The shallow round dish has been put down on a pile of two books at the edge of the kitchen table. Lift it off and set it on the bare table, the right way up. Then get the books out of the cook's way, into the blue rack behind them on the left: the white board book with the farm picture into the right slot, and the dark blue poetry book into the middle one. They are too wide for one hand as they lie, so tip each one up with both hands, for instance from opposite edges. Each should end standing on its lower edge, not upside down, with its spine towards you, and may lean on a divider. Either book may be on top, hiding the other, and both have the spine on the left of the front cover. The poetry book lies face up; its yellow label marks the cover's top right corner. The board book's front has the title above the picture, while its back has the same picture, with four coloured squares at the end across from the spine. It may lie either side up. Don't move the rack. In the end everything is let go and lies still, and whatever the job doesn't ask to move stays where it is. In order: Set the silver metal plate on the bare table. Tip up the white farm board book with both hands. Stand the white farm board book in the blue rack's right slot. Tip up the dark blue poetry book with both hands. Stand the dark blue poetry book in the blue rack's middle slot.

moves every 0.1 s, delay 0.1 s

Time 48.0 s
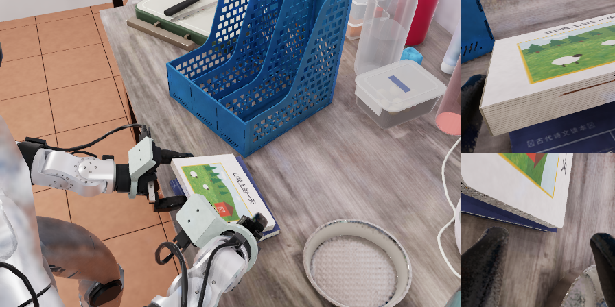C546 R503660359524561575558429539048e460632293 L482665392595525519516514402078e394642386

R495500498511507480500
R494500499511507480500
R494501499511506480500
R492501504509505483500
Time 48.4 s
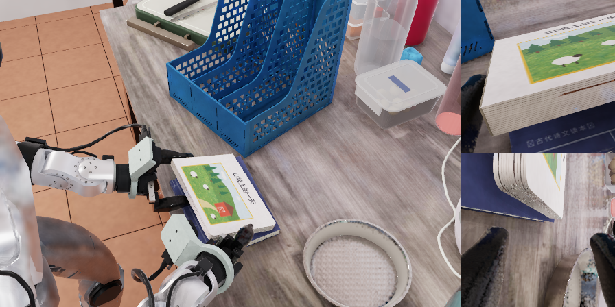C546 R501662357544545578545414524048e450635289 L482665392595525519516514402078e394642386

R488502508507503487500
R486502516503501492500
R484501522501500496500
R483500528
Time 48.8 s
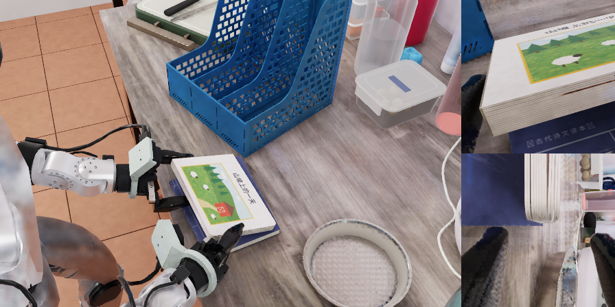C546 R498663360553532578534407515048e444639291 L482665392595525519516514402078e394642386

R482500529
R487500520499498500460
R491500511499498500460
R494499505500498500465
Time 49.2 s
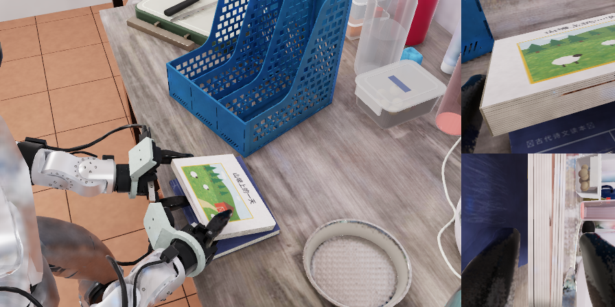C546 R495663367553532578534407516026e443642295 L482665392595525519516514402078e394642386

R495498505501498499485
R494501504500498500487 L499502500
R494501504500498500487 L499502500
R494500504500498501487
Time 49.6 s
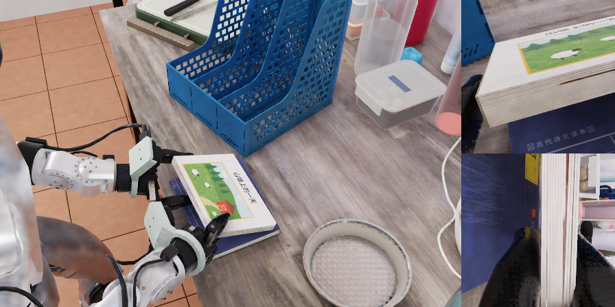C546 R495663367554531578532407515014e443642295 L482665392595525519516514402078e393642386

R494486506500496499490 L486499501
R495472506501494497490 L473496503
R498474511502488492490 L468492503498502499500
R505478514505485488490 L472489503497504498500
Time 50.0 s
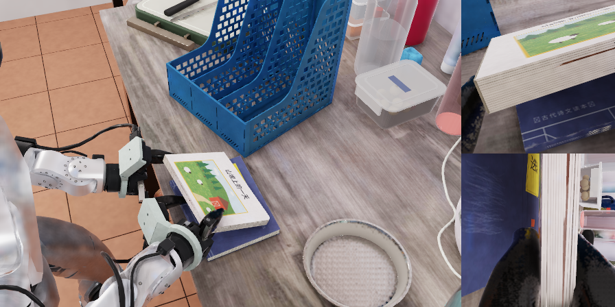C546 R493660368549534581531407520014e445641295 L476665392595527519515514402078e389641387

R509486516506483487490 L485489504492509495493
R509490516506483488490 L496491504489513494493
R509487513507482489490 L503492506487516494491
R510484509508482490490 L504494508487517495495
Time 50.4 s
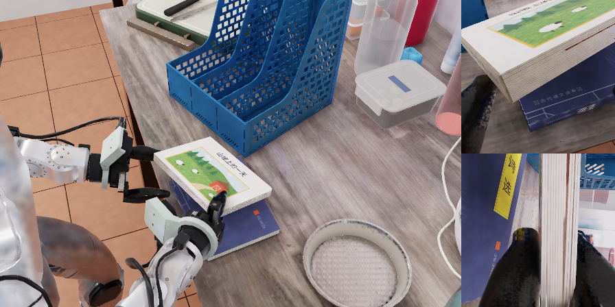C546 R495656374535524591512403522014e454638295 L471663392597524504503504400071e383638391

R509480503508481490490 L504491510487517494492
R507477499508481491490 L503489512487516494494
R506471494507481492490 L500486515487516494492
R506467491507481492490 L498485517488516494495
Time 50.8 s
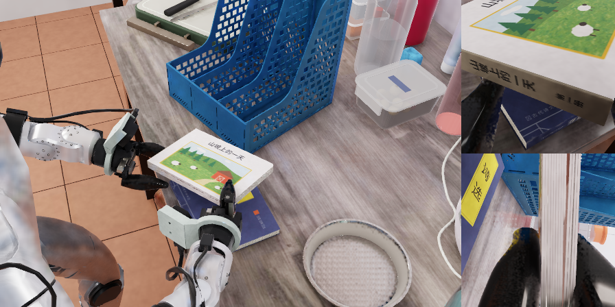C546 R497651376514516598496402517014e464632297 L472660392596517476478488403062e386637397

R505462486506481492490 L496483522488514495492
R502462483504480493490 L494481524488513495494
R497463484504480495490 L491477520487515495494
R492463487504480496490 L489477520486515495500
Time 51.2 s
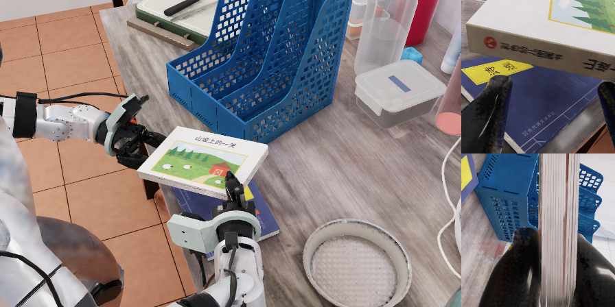C546 R497641372489514598483402512014e472624299 L471655395589506454457476413053e390635403

R495475491503488498490 L488476519487514496500
R501484495504496499490 L488477517488511497500
R506487499505501500490 L489479515490509498500
R508488500504503499490 L495484513494504497500
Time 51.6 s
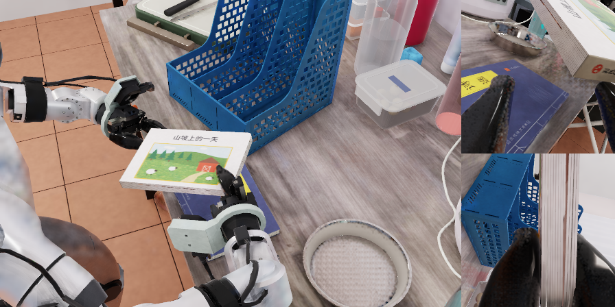C546 R494636369474513596480402508014e475619300 L467648398578495438440465428051e393632407

R508490500503503499490 L497485512496502497500
R507486501505503499490 L497487512497502497500
R506485502506502499490 L496487511496503498500
R505489501505501499490 L497487512496502498500
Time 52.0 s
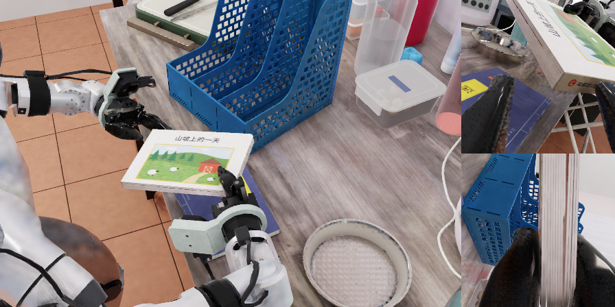C546 R495635369475513596480402508014e476619300 L465644399573489433434462435050e395631409

R503494500 L497488512497502498500
L497487512497501498500
L497488512497501498500
L499490511484503513500
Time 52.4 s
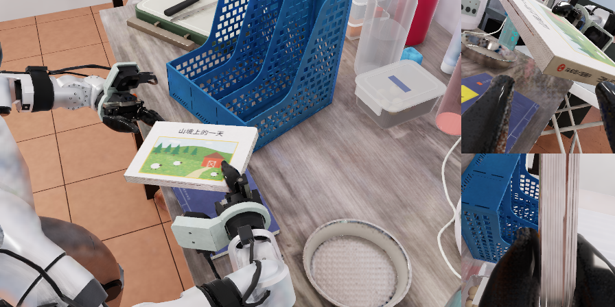C546 R496633369476510596479402505014e476619300 L464642400569485429430459441050e396630410

L501493510472505527500
L500496508462507537500
L500497506459507540500
L500498507459507541500
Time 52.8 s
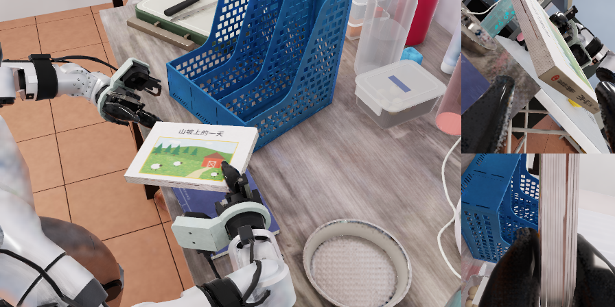C546 R496633369476511596479402505014e476619300 L464640401568483429444424465050e398627413

L500497507459508541500
L499498507473504527500
L498498507486500513500
L499497506496498502500
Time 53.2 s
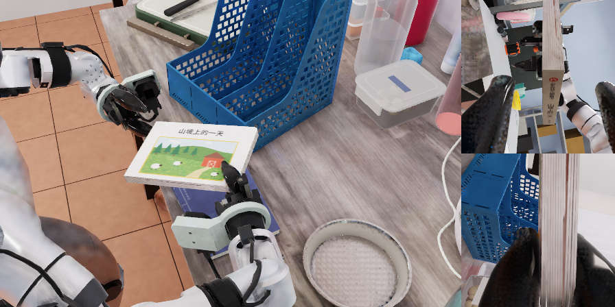C546 R496633369476510596479402505014e476619300 L464641401568484428480402503050e404624416

L501496507
L502496507
L502496507
L502496506
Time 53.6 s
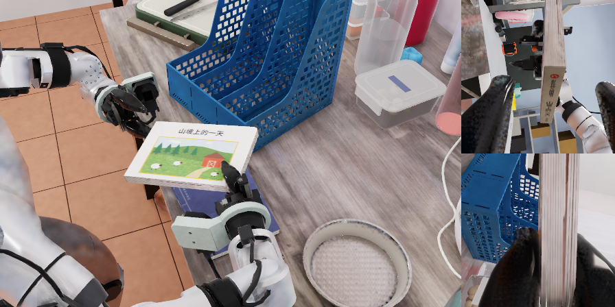C546 R496633369476510596479402505014e476619300 L464641401569483429482402506050e404624416

L501496504
L501497503
L501498502
hold
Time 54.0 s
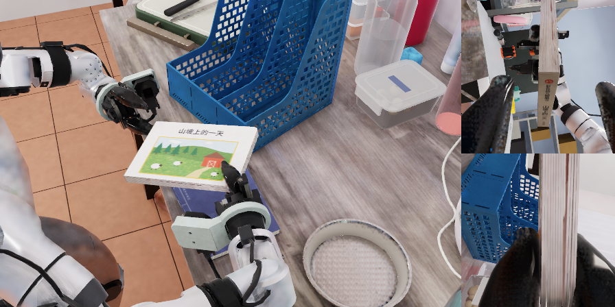C546 R496633369476510596479402505014e476619300 L464640402569482430480402506050e404623416

hold
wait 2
L509498489
L519496477500501501500
L517494478
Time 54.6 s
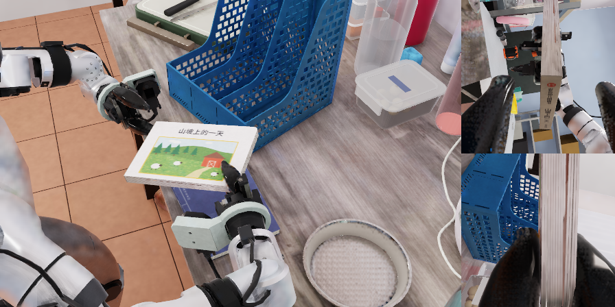C546 R496633369476510596479402505014e476619300 L466640401570483430481402505050e405624415

L518494476499502500500
L521495474
L518495477499502500500
L509495488500501499460
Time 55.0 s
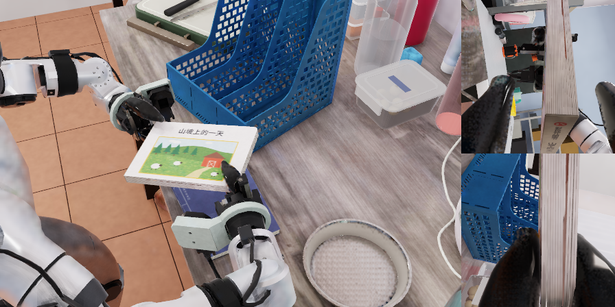C546 R496633369476510596479402505014e476619300 L472639392569484429482402505050e407627413

L503498496500501500460
L501498496499501499463
L501499497499501499482
L501501497500500500485
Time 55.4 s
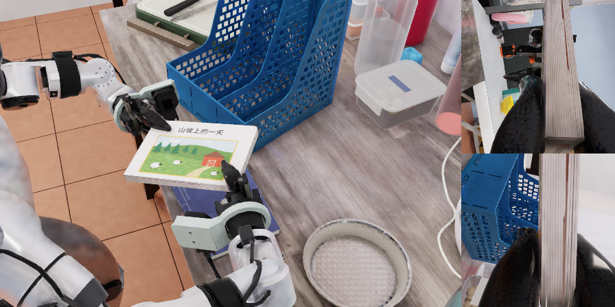C546 R496633369476509596479402504014e476619300 L474638391568483429481402506015e407627412

L501501497500500500485
L501501497500501500485
R500501500499501500536 L501500497
R499501500499500500536 L500501498
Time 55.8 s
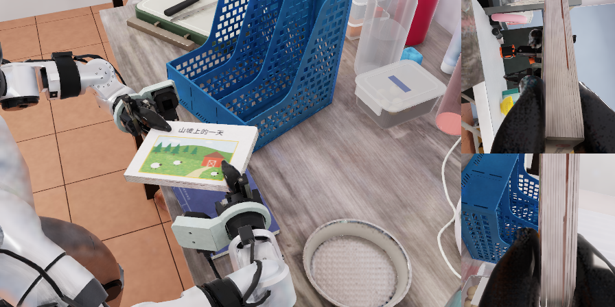C546 R496633369476510597479402505017e476619300 L474638391568483429482402505015e407627412

R499500500500500500528 L499499498
R500503498499500500508 L499496500
R504502486 L509498502505495496490
R507501473 L519501504511490494490
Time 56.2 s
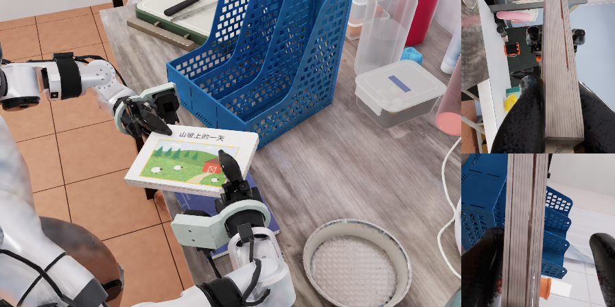C546 R496632369475509597479402504048e476618300 L474639390568485428483402504015e408628412

R510501465 L526502505516486494490
R509500464 L528502507518484495490
R509507474500505504505 L527503510520482497490
R509513484502510507500 L527503513521480499490
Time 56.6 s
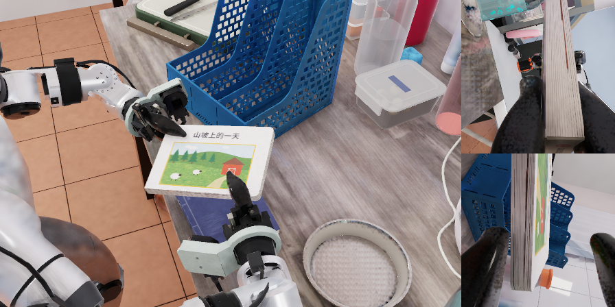C546 R499632358477510597478403505049e475616297 L482639389575491435477404486015e408630410

R510522497502515509507 L521494512518482497490
R511523505502517509505 L519486509517484496490
R509522510502518510507 L515485514518483497490
R508520510501518511506 L512484516518483497490
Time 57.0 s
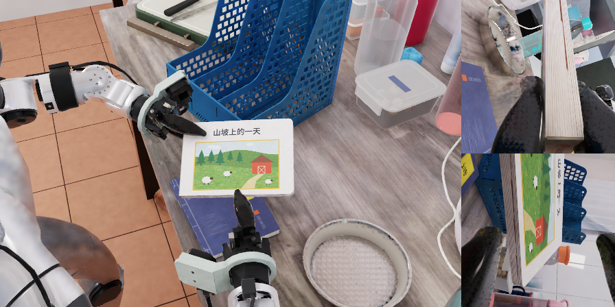C546 R501641357492507599490401507057e471620294 L489640393587504451482410461015e406632407

R506517510500518513508 L507482518518483496490
R505515509498517514505 L504481519518483496490
R502514507497515516507e488505491 L501481519519484497490
R501513506497513517505e490503492 L500480519520484498490
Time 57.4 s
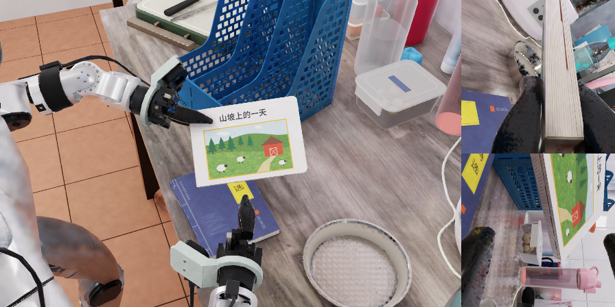C546 R502648359511510599507401509065e465626291 L491636398594511469490420441015e404633406

R497515503495512518507 L499480519520484499490
R495516501494511519505 L498480519520483500490
R493514499494509520507 L496480519519483501490
R494512498494508520505 L495480518519482501490
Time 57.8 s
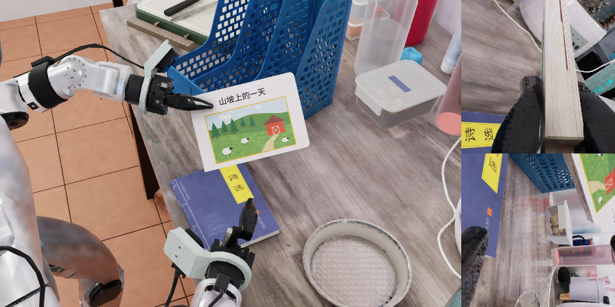C546 R502653360523519596529405512073e462626289 L490631402598517488502435424015e402633406

R493511496494507521500 L495481517518482501490
R492510495494506522500 L496482516518482501490
R492508493495506522500 L496483514518482502490
R493506493496505522500 L496485513518482502490
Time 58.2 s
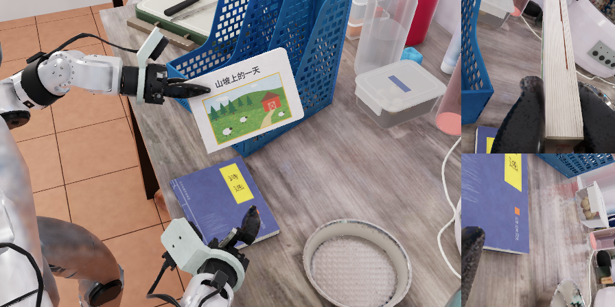C546 R500656359525530592552416514077e460625286 L489626407597521510519452414015e403633407

R495504493497504523500 L497486513518482501490
R496503493497504522500 L498487512518482500490
R496503495498503515500 L498490509513487500490
R497502496499502515500 L499490509513487500490
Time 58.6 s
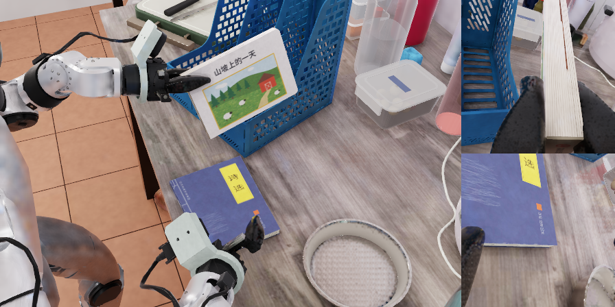C546 R499657357522539589572431513077e460623285 L488622410593520531536470412015e408633406

R497503495499502519500 L499490510515485500490
R499502495502509531500 L501490510518482499490
R500502497505517541500 L500493511518481500490
R498501499507521547500 L501495511518480501490
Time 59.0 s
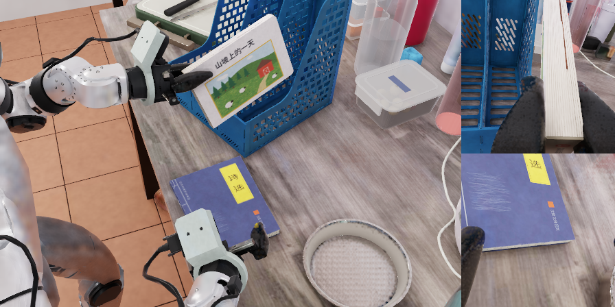C546 R498657356517543589588453506077e461622285 L489620412587515547549484414015e412633405

R497502499508522549500 L500495510518480502490
R496503499505514533500 L499496508513486501490
R496503499502506517500 L498496506508491500490
R497502499500501504500 L497495505504495498490
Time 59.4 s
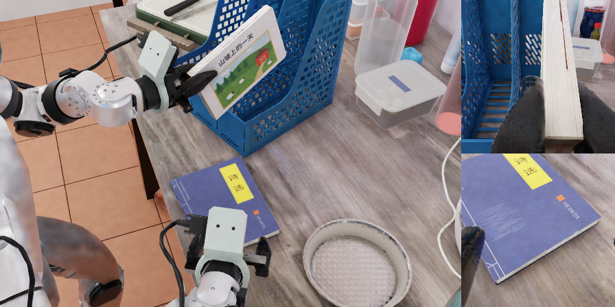C546 R498657356517543589598498482077e461622285 L489620413578509562562499422015e417633402

R498501499 L498494504503497498490
R498500499 L498493504503497497490
R498501499 L498493504503497498490
R498501499 L498494503502498498490
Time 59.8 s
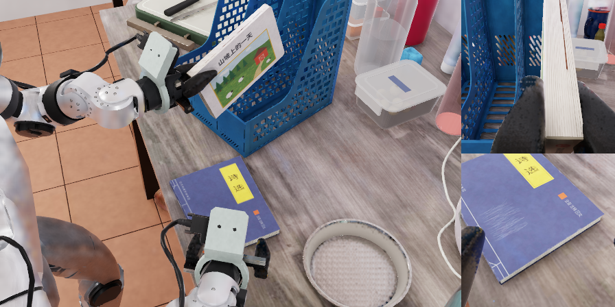C546 R498657356517543589598500482077e461622284 L489620414577508563564500423015e417633402

L499497502
L499498501
hold
hold
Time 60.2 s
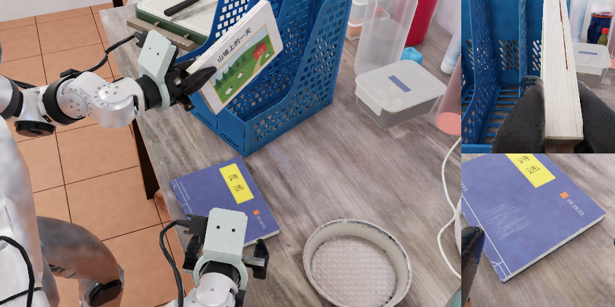C546 R497657356516543589598500482077e461622284 L489619414576506564565500424015e417633402

hold
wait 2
L511501510
L523501520
L531501528
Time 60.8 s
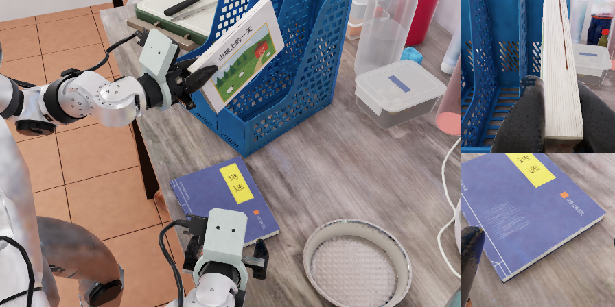C546 R497657356516543589598500482077e461622284 L491619416576506564564501423015e418632402

L520502521
L520506521
L524508522498500501490
L525507522
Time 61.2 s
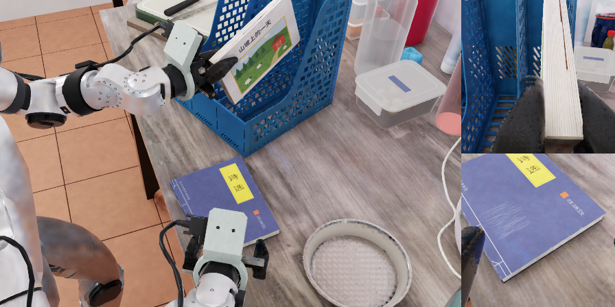C546 R497657356516543589598500482077e461622284 L499620423576507565565501424015e422629403

L520518519494500505490
L518528516491500508490
L512522511492500507490
L508526506491500508490
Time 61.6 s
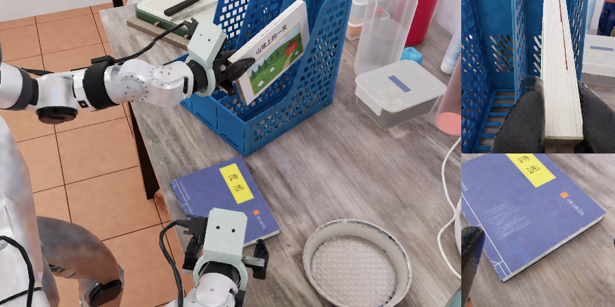C546 R497657356516543589598500482077e461622284 L506627430575516564565502424015e427626403

L506529504490501509490
L506528502490501509490
L505526501491501508490
L505522500493501506490
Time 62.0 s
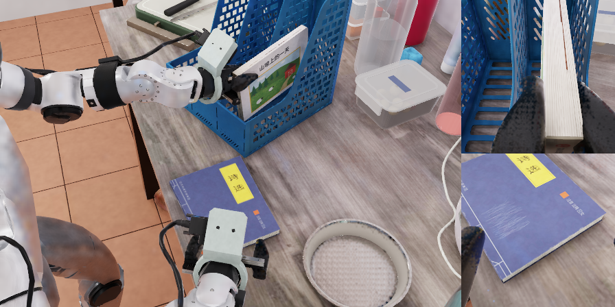C546 R497657356516543589598500482077e461622284 L507637432572530562565501424015e429625402

L505520500493501505490
L504514499495500503490
L504509499496500502490
L505507498497501501490
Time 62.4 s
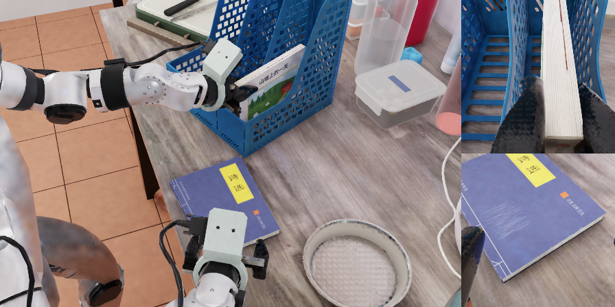C546 R497657356516543589598500482077e461622284 L508645432569540560565501424015e431624401

L504506498497501501490
L504506497497501501490
L504504497497501500490
L505504497497501500490
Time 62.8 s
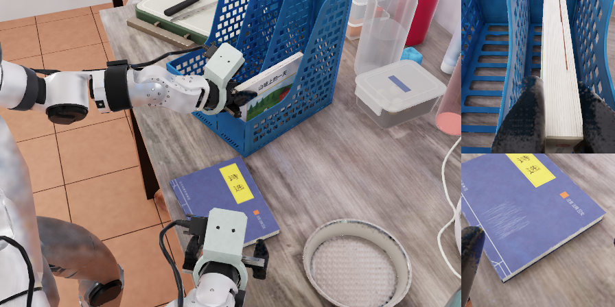C546 R497657356516543589598500482077e461622284 L507648433568544559565501424015e432623400

L504504497
L503504496
L502503496
L502503496
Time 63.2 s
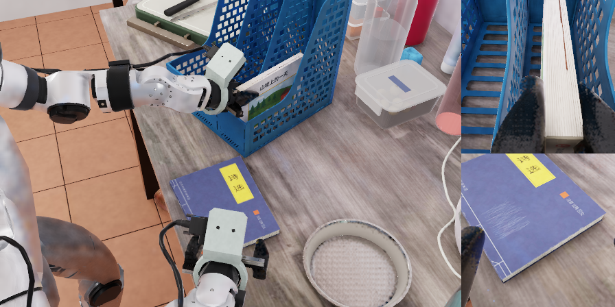C546 R497657356516543589598500482077e461622284 L508648433568543559566500425015e433623400

L502503496
L502504496
L502503496
L501503496
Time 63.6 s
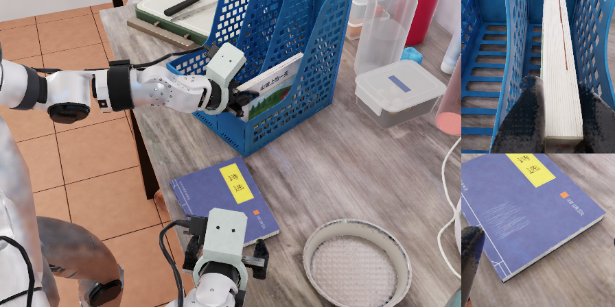C546 R497657356516543589598500482077e461622284 L508648433568543559566500425015e433622400

L501503496
L501502496
L501502497
L500502497
L500502498
L500502498
L500502500
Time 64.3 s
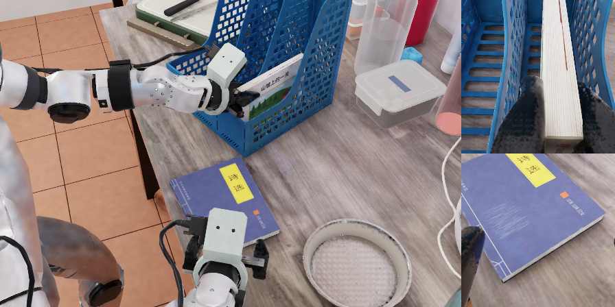C546 R497657356516543589598500482077e461622284 L509648433568544559565500424015e433622400

hold
hold
R498505502500498500500 L499501500499500501532
R495510503500497500500 L499501499499500501532
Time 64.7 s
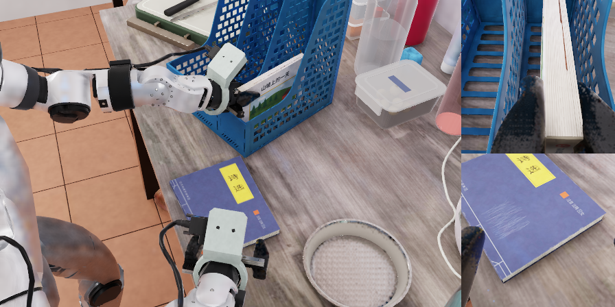C546 R497657356516543589598500482077e460622284 L509649432569544558565499424018e433622400

R493514503500496500500 L498500501501499501525
R492514503500495500500 L498495506502498499506
R493513503500496500500 L489487497502498499500
R494512503500497500500 L479481488
